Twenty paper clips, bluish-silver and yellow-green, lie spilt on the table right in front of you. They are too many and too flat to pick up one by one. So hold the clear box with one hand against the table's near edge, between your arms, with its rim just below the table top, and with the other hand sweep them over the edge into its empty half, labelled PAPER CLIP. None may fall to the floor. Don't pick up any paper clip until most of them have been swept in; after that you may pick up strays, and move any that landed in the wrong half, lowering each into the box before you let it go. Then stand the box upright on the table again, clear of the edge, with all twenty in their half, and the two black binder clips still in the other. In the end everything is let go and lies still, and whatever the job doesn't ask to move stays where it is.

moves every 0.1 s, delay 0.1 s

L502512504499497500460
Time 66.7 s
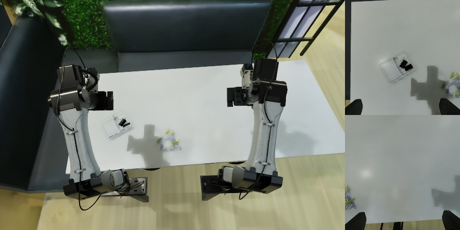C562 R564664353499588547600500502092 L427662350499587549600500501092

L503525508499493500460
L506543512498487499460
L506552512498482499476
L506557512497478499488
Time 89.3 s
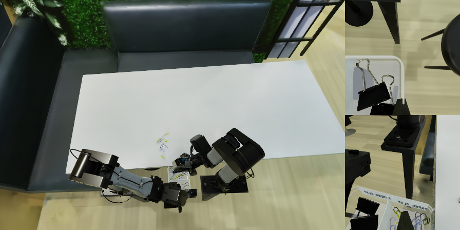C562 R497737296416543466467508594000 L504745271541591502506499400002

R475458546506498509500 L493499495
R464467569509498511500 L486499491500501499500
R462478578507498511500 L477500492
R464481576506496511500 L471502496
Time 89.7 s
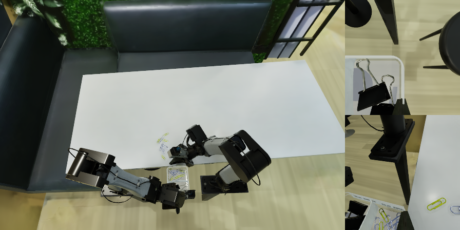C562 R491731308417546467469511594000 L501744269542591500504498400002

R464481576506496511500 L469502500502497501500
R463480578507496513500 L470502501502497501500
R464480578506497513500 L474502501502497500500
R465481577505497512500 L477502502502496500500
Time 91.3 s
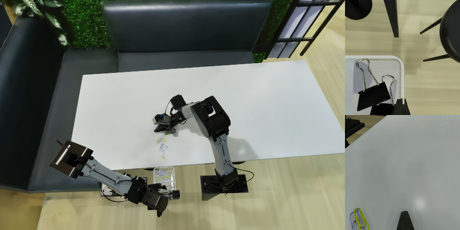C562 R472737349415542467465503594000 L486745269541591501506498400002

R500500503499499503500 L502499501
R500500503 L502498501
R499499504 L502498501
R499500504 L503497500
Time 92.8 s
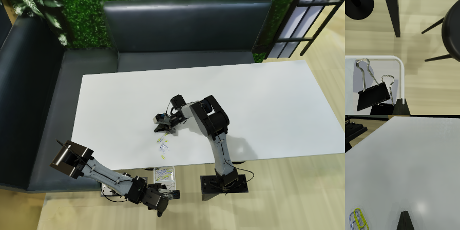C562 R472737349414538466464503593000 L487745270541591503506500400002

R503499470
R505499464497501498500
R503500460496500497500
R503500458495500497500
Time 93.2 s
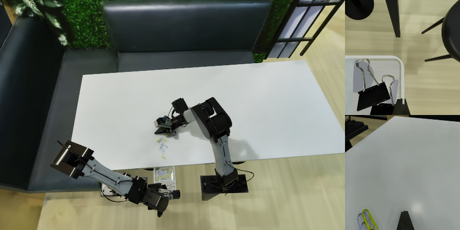C562 R473737345413538469466498594000 L487745270541591503506500400002

R503500458494499497500
R503500458494499497500
R503500458494499498500
R504500457494500498500
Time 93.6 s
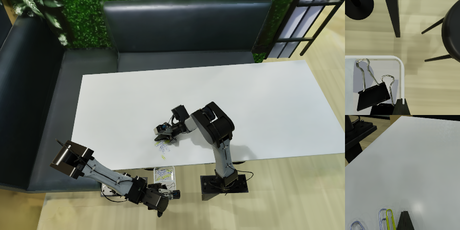C562 R473737336413539469466497594000 L487745270541591502506500400002

R505500457494500497500
R505501457493500497500
R505501459494499497500
R506501462494499497500
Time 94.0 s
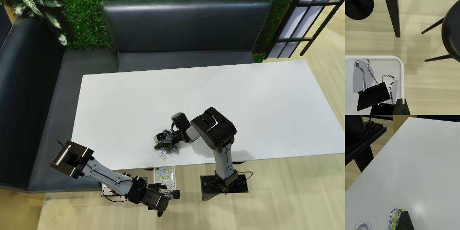C562 R473737326413538470466497594000 L487745270541591502506500400002

R506501464494499497500
R505501473494500497500
R505501480495500497500
R505500485496499498500
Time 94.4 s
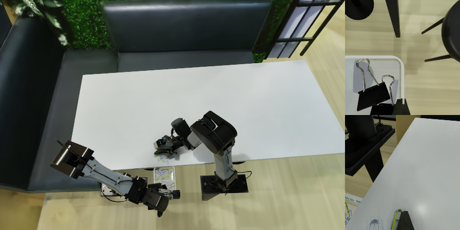C562 R474737319413538469466499594000 L487745270541591502506500400002

R505500486496499498500
R505500486497499498500
R505500486497498499500
R503500489497498499500
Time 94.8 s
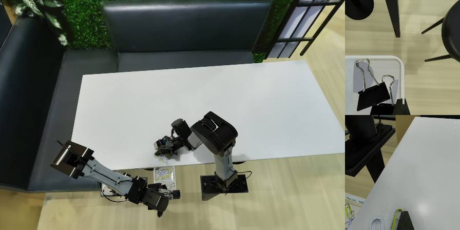C562 R474737318413539469466501594000 L487745270541591502506500400002

R502500492
R502500493
R501500493 L511495496
R501500494 L522490492499500499500
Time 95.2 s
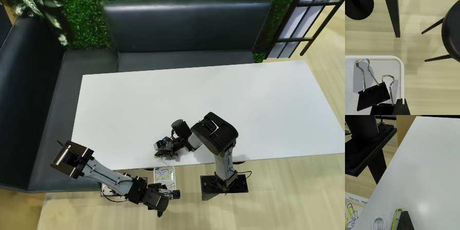C562 R474737317414539468466501594000 L487744270541591503506500400002

R501500495 L521491492
R501500497 L510495497
R501501493 L493505505
R501501490 L485511511501500503500
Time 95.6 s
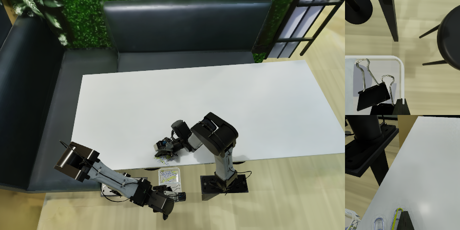C562 R474737316414539467465502594000 L493742267543590502506499400002

R502502484 L484511510501501503500
R502502481 L484513508501501504500
R502502481 L486511505501501504500
R502501484499502498500 L487510504501501504500
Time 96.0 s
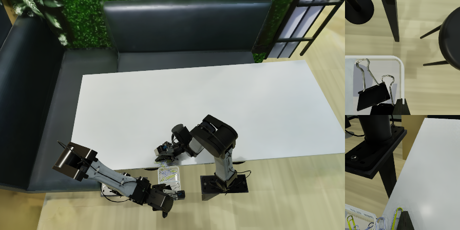C562 R475737310414538465463502593000 L492742269543590502507499400002

R501501492500503498500 L487510504501501504500
R500501499500503499500 L487510504501501504500
R498501503 L490508503
R498501504 L494504502
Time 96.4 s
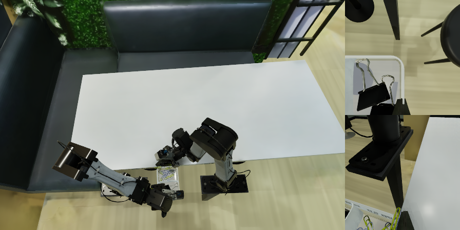C562 R476737306414538465464503593000 L490744270542591503507500400002

R498501504 L497502502
R498501504 L498501501
R498501504
R499501504
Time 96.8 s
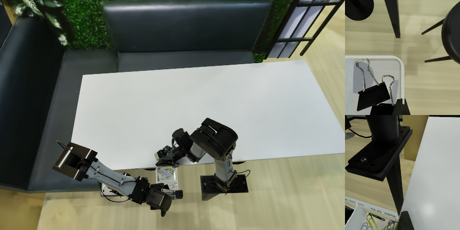C562 R476737306414538466464504593000 L489744270540591503506500400002

R499501503
R499501503
R499501503
R499501503
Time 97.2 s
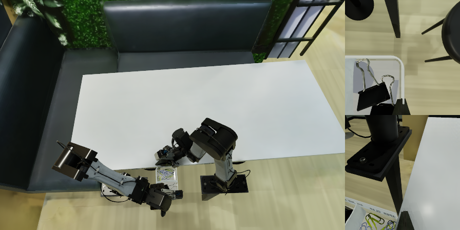C562 R475737306414538466465503593000 L489744270540591503506500400002

R499501502
R500501498
R500501494
R501502487
R503502479
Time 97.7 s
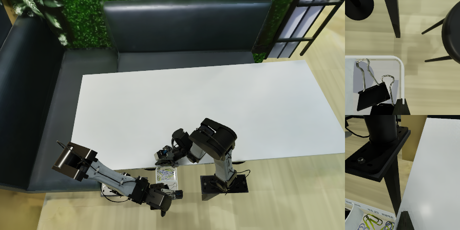C562 R475737306413538468466500594000 L489744270540591503506500400002

R504502476497499498500
R505502476496499497500
R505501480496499498500
R505500482496500498500
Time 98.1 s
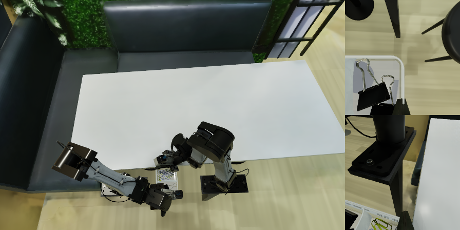C562 R475737301413539469466499594000 L489744270540591503506500400002

R505493487496499498500
R504486491496499498500
R509470500498500500500
R512455507500501504500
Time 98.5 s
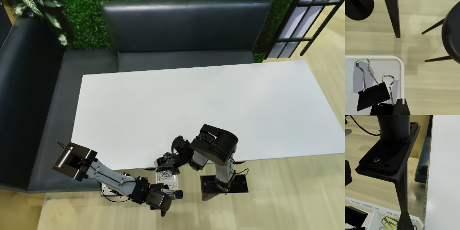C562 R477737298416543468467506594000 L489744270540591503506500400002

R526450526503504508500
R540457539504505510500
R546462545506504512500
R543457547511501516500
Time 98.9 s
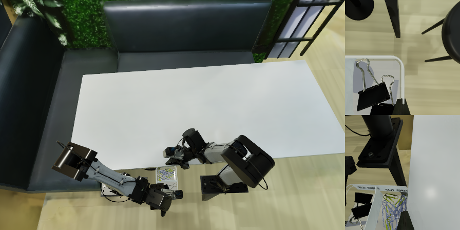C562 R491731307416550478484517597000 L489744270540591503506500400002

R540451552516499518500
R540450557522499519500
R537457557526499518500
R535464554527500516500
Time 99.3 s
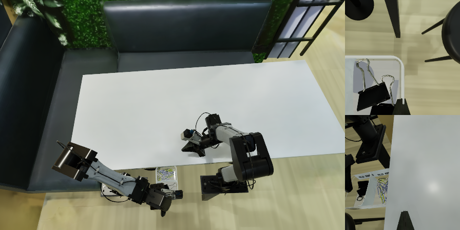C562 R509723322413547483495526596000 L489744270540591503506500400002

R527470545526500513500
R521475539523501510500
R510480527519501508500
R503484518514501507500
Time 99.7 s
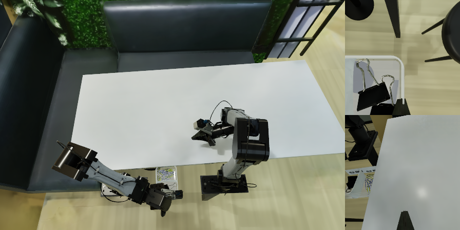C562 R519718333410543491496513599000 L489744270540591503506500400002

R499485512510501507500
R498485511508501507500
R498485512507502506500
R498485512506502506500
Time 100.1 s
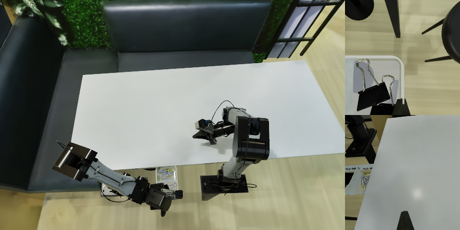C562 R520718334410543491494508600000 L489744270540591503506500400002

R498487510505503506500
R498489506504502505500
R498493503502501503500
R499495502
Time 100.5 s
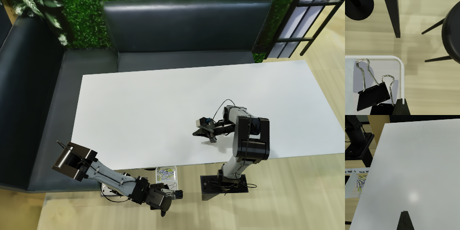C562 R520715336408539495496504600000 L489744270540591503506500400002

R500497501
hold
hold
hold
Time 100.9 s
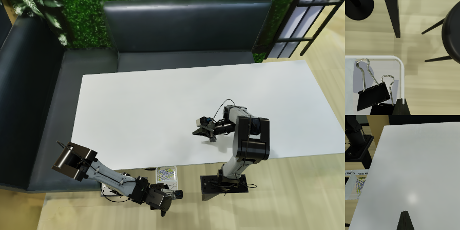C562 R520714337408538495496503600000 L489744270540591503506500400002

hold
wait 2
L501500493
L501500485
L502488481
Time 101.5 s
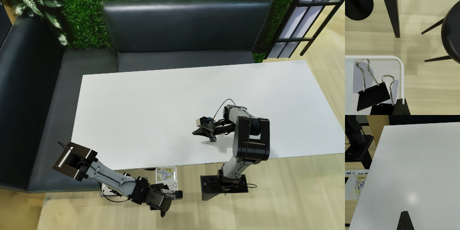C562 R520714337408538495496503600000 L489745269540592502505500400002

L506473480500497498500
L515451484499496495500
L521436487497496491500
L520436503496496491500
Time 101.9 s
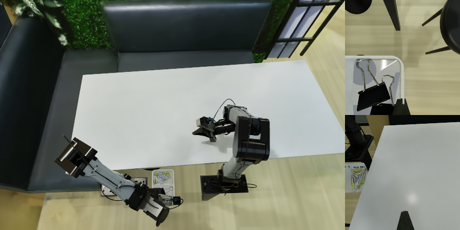C562 R520714337408538495496503600000 L485739265534594505504504400002

L516442515497498492500
L510462539498500494500
L507478553498503495500
L503489562499507497500
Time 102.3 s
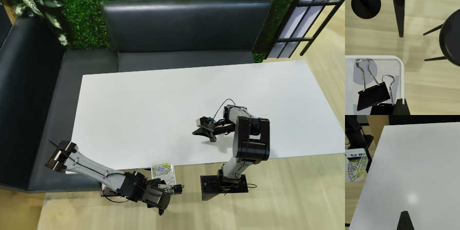C562 R520714337408538495496503600000 L488724275539592506515500401002

L498496561500513500500
L497500559500517500500
L501498558499520498500
L507495559500520495500
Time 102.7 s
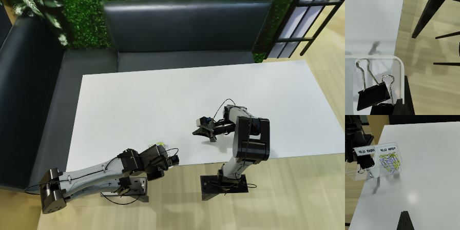C562 R520714337408539495496503600000 L484725301535593509523500403002

L513490563502519492500
L515496544503517491500
L515503526503514491500
L514505510502511492500
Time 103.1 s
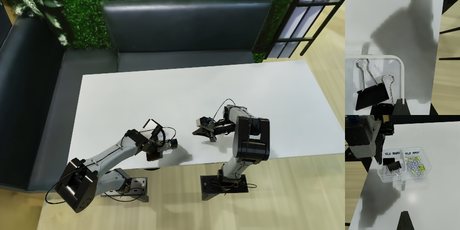C562 R520714337408539495496503600000 L483728318535594504514499401002

L511507504500507494500
L507508499499505496500
L504508496497503497500
L504504497498502497500
